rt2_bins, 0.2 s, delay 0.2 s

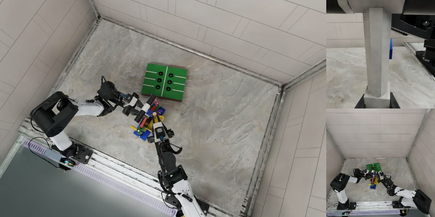R 269 -36 255, 79 62 1, -62 79 1, 13. L 285 17 178, -8 -100 0, -100 8 0, 23. Camera 128 -128 1012, 24 10 -97, 40 -92 0

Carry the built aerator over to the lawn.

0 128 131 128 128 128 129 255 128 128 128 128 128 128 255
